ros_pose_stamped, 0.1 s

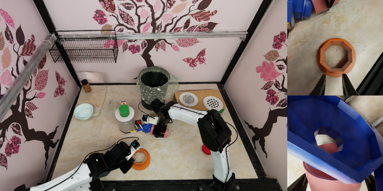R 320 -30 44, 5 16 -99, 95 -32 0, 91. L 135 127 94, 39 -46 -80, -77 -64 0, 28. Camera -132 62 905, 65 0 -76, -2 -100 -1
right_pose: {position: {x: 0.3200, y: -0.0300, z: 0.0437}, orientation: {x: -0.810, y: -0.580, z: -0.066, w: 0.048}}
right_gripper: {position: 0.0905}
left_pose: {position: {x: 0.1351, y: 0.1266, z: 0.0941}, orientation: {x: 0.859, y: -0.402, z: 0.288, w: 0.133}}
left_gripper: {position: 0.0284}

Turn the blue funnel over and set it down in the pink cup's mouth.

right_pose: {position: {x: 0.3166, y: -0.0330, z: 0.0375}, orientation: {x: -0.816, y: -0.573, z: -0.061, w: 0.049}}
right_gripper: {position: 0.0914}
left_pose: {position: {x: 0.1352, y: 0.1265, z: 0.0941}, orientation: {x: 0.859, y: -0.402, z: 0.288, w: 0.133}}
left_gripper: {position: 0.0278}
